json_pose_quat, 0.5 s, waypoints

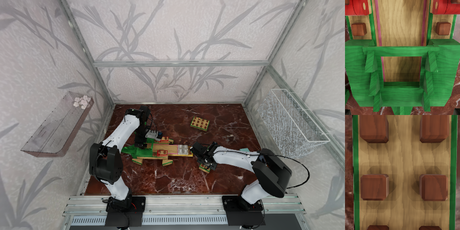R 221 -158 33, 30 -20 -93, -50 -87 3, 63. L 302 226 143, 0 0 -100, -100 5 0, 87. Camera -116 56 886, 64 0 -77, -1 -100 -1
{"right": {"position": [0.221, -0.158, 0.033], "rotation": [0.062, 0.950, -0.252, 0.174], "gripper": 0.063}, "left": {"position": [0.302, 0.226, 0.143], "rotation": [0.001, -0.689, 0.725, -0.002], "gripper": 0.087}}

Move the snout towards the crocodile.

{"right": {"position": [0.223, -0.154, 0.031], "rotation": [0.056, 0.948, -0.255, 0.179], "gripper": 0.022}, "left": {"gripper": 0.088}}
